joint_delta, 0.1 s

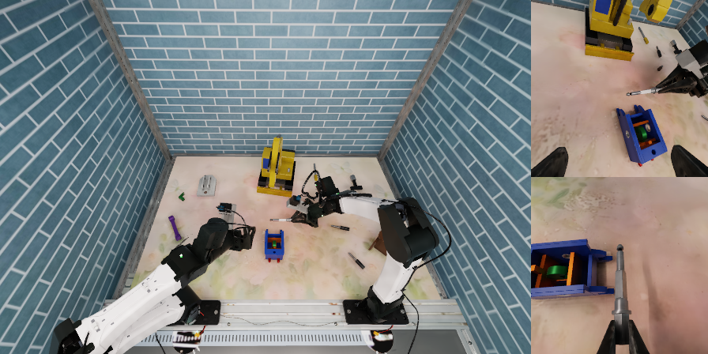R joints 21 104 60 -21 -43 -54, 315 -61 77, 3 74 -67, 100 -8 -5, 12. L joints -41 43 30 -21 -7 -29, 224 137 178, 70 -46 -55, -30 -89 36, 91. Camera -130 62 874, 64 -1 -77, 0 -100 1

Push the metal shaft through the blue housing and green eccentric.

R450484471443449451488 L404529479568331431501
